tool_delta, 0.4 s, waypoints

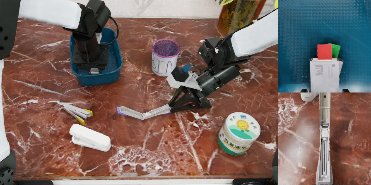R 106 528 399, -77 58 -26, -30 4 95, 17. L -134 540 563, 0 95 31, 100 1 -3, 38. Camera 571, 2 76 65, 100 -2 0

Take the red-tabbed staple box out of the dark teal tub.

R479489523505507492483 L501502499499500499491
